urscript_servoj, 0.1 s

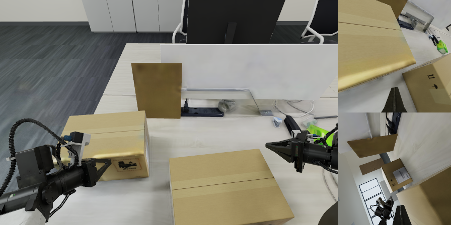R joints -38 102 86 -80 -65 6, 340 -303 215, 53 74 -41, -42 -20 -89, 0. L joints 22 56 42 -34 49 2, 277 202 197, 69 -54 -49, -26 -80 54, 0. Camera 4 -4 693, 71 3 -71, 3 -100 -1
servoj([-0.6627, 1.7849, 1.4958, -1.3890, -1.1406, 0.1119]) # right
rq_move(255) # right
servoj([0.3758, 0.9707, 0.7396, -0.5997, 0.8580, 0.0317]) # left
rq_move(255) # left

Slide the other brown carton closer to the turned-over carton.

servoj([-0.4167, 1.7547, 1.5747, -1.2174, -1.0861, 0.1295]) # right
servoj([0.6410, 1.1089, 0.8902, -0.7676, 1.0789, 0.0843]) # left
